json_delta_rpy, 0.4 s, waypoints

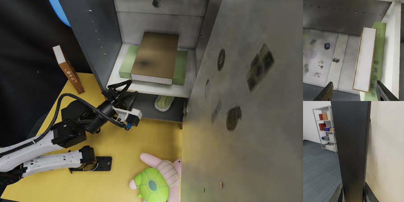R -149 -153 488, -45 90 0, 90 45 0, 28. L 167 71 406, 69 -71 14, 0 -19 -98, 61. Camera -165 -6 834, 55 2 -84, 0 -100 -2

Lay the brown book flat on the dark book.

{"right": {"position": {"x": -2.1, "y": -0.1, "z": -2.8}, "rotation": {"roll": 0.1, "pitch": -0.7, "yaw": -0.4}, "grip": 0.00}, "left": {"position": {"x": 4.3, "y": 151.8, "z": -22.5}, "rotation": {"roll": -21.7, "pitch": 7.2, "yaw": 14.9}, "grip": 0.68}}
